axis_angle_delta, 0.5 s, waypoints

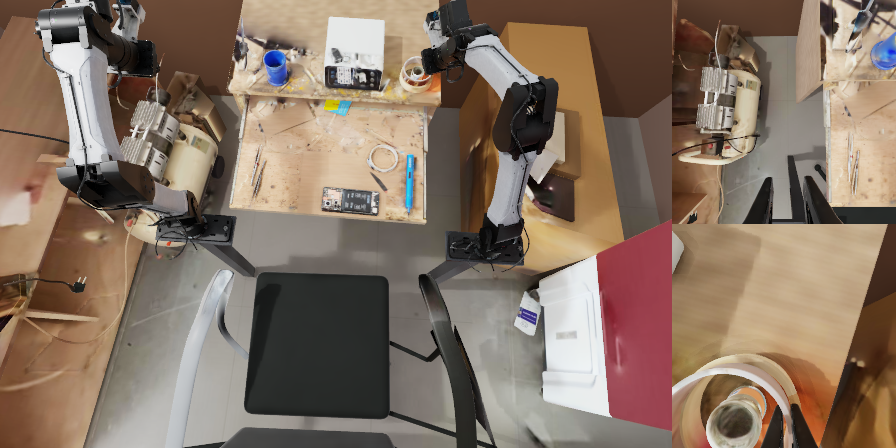R 503 -225 127, 47 15 -87, 35 -94 3, 7. L 277 445 318, 47 1 -88, 0 -100 -1, 23. Camera -267 4 985, 30 1 -95, 7 -100 1

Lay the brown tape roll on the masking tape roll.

right position: 0.0 -0.2 0.4; rotation: 0.16 0.46 -0.87 0.6; gripper: 0.0
left position: 0.0 0.0 0.0; rotation: 0.03 -0.94 0.35 0.5; gripper: 2.4
